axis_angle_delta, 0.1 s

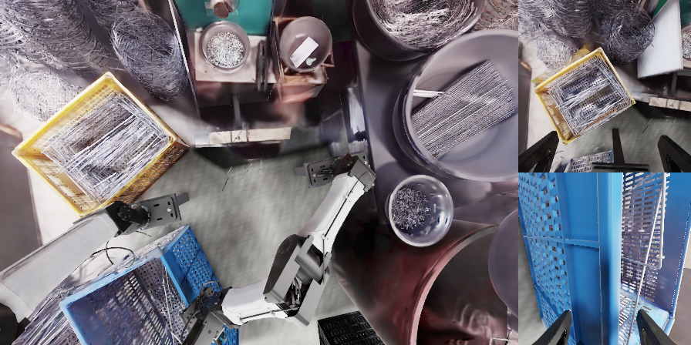R -357 263 -74, -33 64 -70, -15 69 71, 63. L 273 350 307, 47 0 -88, -3 -100 -2, 95. Camera 55 1 554, -2 -10 -99, -22 -97 10

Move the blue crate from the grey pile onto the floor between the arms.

right position: 0.5 0.3 -1.7; rotation: -0.79 -0.57 -0.21 2.2; gripper: 6.2
